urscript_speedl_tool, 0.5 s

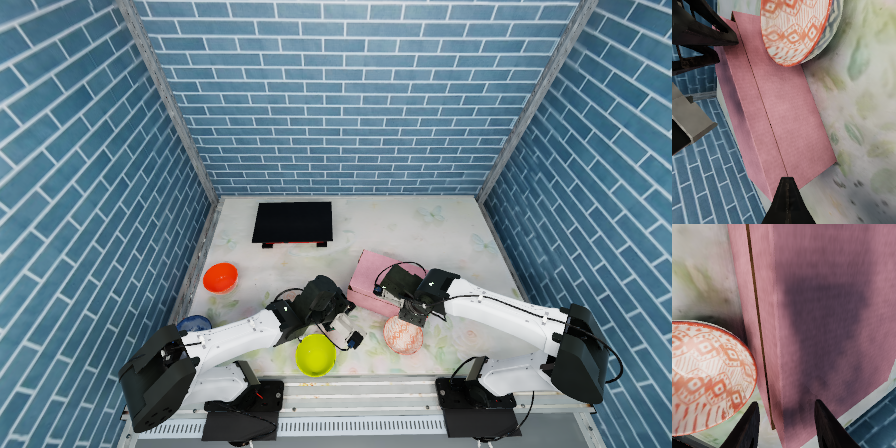R 226 769 340, 13 93 35, 35 -38 86, 40. L 52 759 335, 68 62 39, -49 78 -39, 0. Camera 889, 1 77 64, 100 -1 0

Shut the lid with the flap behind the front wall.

speedl(in_tool([-0.003, -0.008, 0.013, 0.02, -0.01, -0.01]), a=5) # right
rq_move(145) # right
speedl(in_tool([0.000, 0.000, 0.000, 0.00, 0.00, 0.00]), a=5) # left
rq_move(255) # left
